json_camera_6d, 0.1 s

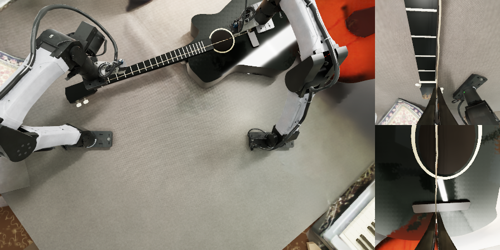R 253 -377 727, -6 -1 100, -37 -93 -3, 1. L -323 -163 687, -8 11 99, 36 93 -7, 1. Camera 825, 4 -8 -100
{"right": {"position": [0.253, -0.377, 0.727], "rotation": [-0.929, 0.367, -0.048, -0.366, -0.930, -0.035], "gripper": 0.001}, "left": {"position": [-0.323, -0.163, 0.687], "rotation": [0.928, -0.354, 0.118, 0.364, 0.929, -0.070], "gripper": 0.001}}

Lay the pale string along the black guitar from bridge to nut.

{"right": {"position": [0.250, -0.395, 0.735], "rotation": [-0.932, 0.356, -0.067, -0.354, -0.934, -0.039], "gripper": 0.000}, "left": {"position": [-0.326, -0.180, 0.692], "rotation": [0.935, -0.344, 0.087, 0.350, 0.934, -0.071], "gripper": 0.000}}
